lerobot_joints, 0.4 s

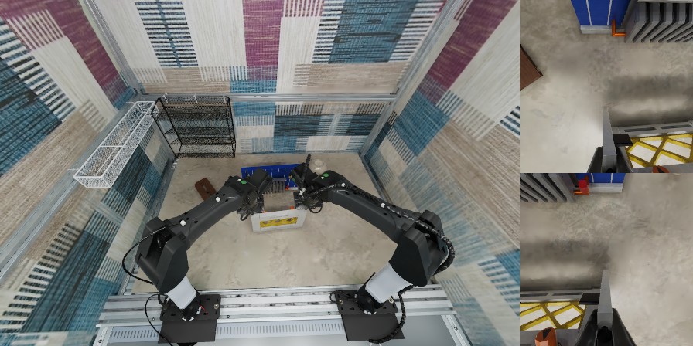R joints 34 97 81 -58 11 30, 324 -123 139, 30 0 -95, 4 -100 2, 10. L joints -39 100 82 -58 -9 -40, 311 87 136, 29 -4 -96, 3 -100 5, 11. Camera -46 56 799, 63 -1 -77, -3 -100 -1
{"right_j1.pos": 34.1, "right_j2.pos": 97.3, "right_j3.pos": 80.9, "right_j4.pos": -58.3, "right_j5.pos": 10.6, "right_j6.pos": 30.4, "right_grip.pos": 11, "left_j1.pos": -38.7, "left_j2.pos": 99.5, "left_j3.pos": 82.4, "left_j4.pos": -57.6, "left_j5.pos": -9.0, "left_j6.pos": -39.8, "left_grip.pos": 11}

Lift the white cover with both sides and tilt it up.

{"right_j1.pos": 34.1, "right_j2.pos": 97.2, "right_j3.pos": 80.3, "right_j4.pos": -57.9, "right_j5.pos": 10.7, "right_j6.pos": 30.4, "right_grip.pos": 0, "left_j1.pos": -38.7, "left_j2.pos": 99.5, "left_j3.pos": 82.4, "left_j4.pos": -57.6, "left_j5.pos": -9.0, "left_j6.pos": -39.8, "left_grip.pos": 0}
